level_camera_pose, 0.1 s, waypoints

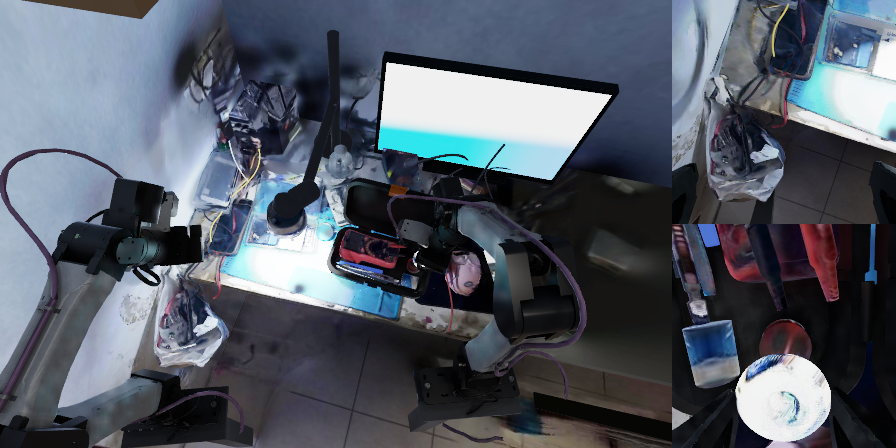R 199 862 434, -20 98 8, 39 0 92, 47. L -321 675 369, -2 88 48, 100 -2 8, 89. Camera 937, -1 85 53, 100 2 0
R550715358480598508539500592047 L420669342498588548600498508089

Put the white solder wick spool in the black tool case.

R548716360477597508534500594028 L420669342498588548600498507090
